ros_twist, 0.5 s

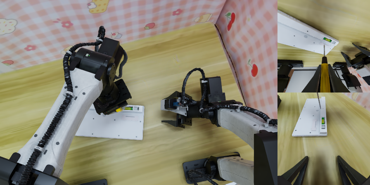R 220 -114 22, 20 77 -60, 97 -26 -1, 73. L 245 41 129, -27 -16 -95, 28 -96 8, 17. Camera 141 0 758, 22 -4 -98, -19 -98 0

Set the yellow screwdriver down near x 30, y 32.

right_twist: {linear: {x: -0.003, y: 0.001, z: -0.002}, angular: {x: 0.01, y: 0.01, z: 0.00}}
right_gripper: {position: 0.073}
left_twist: {linear: {x: 0.003, y: -0.024, z: -0.014}, angular: {x: 0.02, y: 0.10, z: 0.08}}
left_gripper: {position: 0.000}
